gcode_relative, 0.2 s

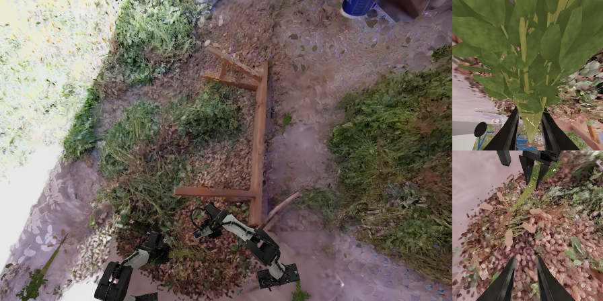R 258 -27 176, -24 54 -81, 94 32 -6, 32. L 204 187 78, -8 -41 -91, 99 -15 -2, 32. Camera 70 -101 1520, 44 -8 -89, -18 -98 0

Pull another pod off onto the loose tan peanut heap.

T1 G91 G1 X-2.1 Y1.8 Z0.9 A-0.3 B-0.1 C1.2 S32.3
T2 G91 G1 X0.0 Y0.0 Z0.0 A0.0 B0.0 C0.0 S0.2
